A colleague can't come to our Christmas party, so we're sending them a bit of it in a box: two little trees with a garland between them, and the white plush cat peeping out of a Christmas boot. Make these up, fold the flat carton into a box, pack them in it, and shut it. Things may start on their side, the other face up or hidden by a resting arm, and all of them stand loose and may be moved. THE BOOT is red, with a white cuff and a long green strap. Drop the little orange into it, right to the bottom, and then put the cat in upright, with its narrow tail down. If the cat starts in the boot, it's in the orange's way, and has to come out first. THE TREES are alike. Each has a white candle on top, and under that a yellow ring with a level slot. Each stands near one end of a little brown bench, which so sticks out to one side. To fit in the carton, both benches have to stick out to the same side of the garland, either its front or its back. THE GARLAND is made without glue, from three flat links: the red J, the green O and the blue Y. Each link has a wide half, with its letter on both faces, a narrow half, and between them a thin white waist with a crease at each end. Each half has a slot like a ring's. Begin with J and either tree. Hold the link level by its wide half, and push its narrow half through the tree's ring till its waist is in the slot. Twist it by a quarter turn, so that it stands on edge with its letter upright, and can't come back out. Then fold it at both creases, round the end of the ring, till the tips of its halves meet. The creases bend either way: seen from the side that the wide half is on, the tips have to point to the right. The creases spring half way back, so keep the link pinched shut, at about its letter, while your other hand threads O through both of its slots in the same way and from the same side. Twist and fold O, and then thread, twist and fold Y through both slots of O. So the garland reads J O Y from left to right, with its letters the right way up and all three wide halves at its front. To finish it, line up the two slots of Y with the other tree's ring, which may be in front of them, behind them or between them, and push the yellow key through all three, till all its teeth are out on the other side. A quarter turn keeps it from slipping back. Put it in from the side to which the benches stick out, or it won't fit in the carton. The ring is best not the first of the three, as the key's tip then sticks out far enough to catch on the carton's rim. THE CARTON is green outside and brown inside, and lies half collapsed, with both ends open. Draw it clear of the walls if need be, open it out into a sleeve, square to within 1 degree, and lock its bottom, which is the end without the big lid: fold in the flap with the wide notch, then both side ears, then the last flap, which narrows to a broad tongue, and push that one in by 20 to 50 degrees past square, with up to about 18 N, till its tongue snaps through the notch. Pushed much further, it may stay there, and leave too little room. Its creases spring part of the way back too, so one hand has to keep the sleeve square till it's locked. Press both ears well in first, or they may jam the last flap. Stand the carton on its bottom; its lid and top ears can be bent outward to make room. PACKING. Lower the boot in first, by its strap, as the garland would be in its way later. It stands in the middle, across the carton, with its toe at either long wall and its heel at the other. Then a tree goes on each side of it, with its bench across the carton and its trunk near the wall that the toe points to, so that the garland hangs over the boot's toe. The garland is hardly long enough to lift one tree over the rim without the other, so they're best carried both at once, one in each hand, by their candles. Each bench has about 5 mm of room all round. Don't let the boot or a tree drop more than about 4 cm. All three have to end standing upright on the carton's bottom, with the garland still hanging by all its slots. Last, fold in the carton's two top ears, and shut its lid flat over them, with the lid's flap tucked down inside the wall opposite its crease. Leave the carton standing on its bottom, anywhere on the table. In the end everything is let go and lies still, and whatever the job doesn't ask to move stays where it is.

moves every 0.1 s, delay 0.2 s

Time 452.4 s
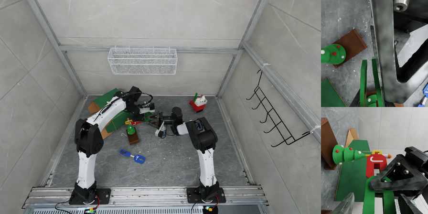C550 R487688372400502499498400499061 L481689374539592509523500403025

R501494503
R513495501500510501500 L501499501
R525495498499518501500 L501499502
R531495495497522501500 L500498503
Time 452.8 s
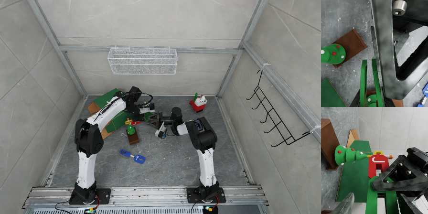C550 R487688371400502499498400497061 L481689373538592508523499403025

R532494498495524501500 L498498507503499499490
R520481501495523503500 L499499506502500499490
R511475498494521504500 L500501504502502499490
R503477494489518505500 L501502504501504500490
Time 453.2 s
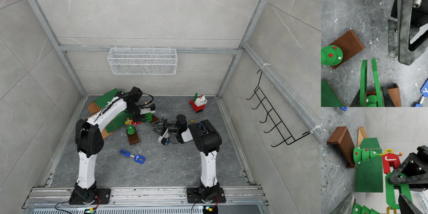C550 R496696365401508515494401510062 L482689373538592508522499402025

R497482490484516506500 L501504503501506500490
R493485488481514506500 L501504503501505500490
R493486489479514507500 L500510500499504500490
R493486490479515507500 L499512500498503501490
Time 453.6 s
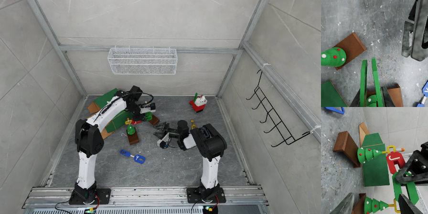C550 R496697358404512524495404527062 L483687374539591510519502402025

R493488490478515507500 L499512500498502501490
R493490489477515507500 L499512500497502500490
R494490489476514507500 L499512500
R495491489476515507500 L500512500
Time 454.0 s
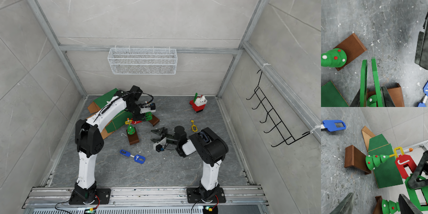C550 R493700350406518529499413549062 L483687373539591509518502402025

R494492489476515507500 L499512501
R494493489476515507500 L499512501
R494494489475515507500 L499512501
R494493489475515507500 L499512501
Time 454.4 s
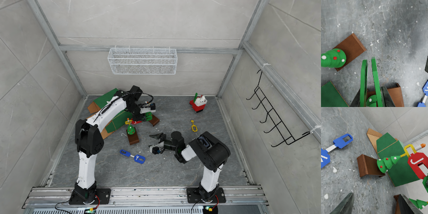C550 R490703342408525531504428569062 L483687373540591509518502402025

R494493489475515507500 L499512501
R493493488475515507500 L499512501
R494494488475515507500 L499512501
R493494488475515507500 L499511501
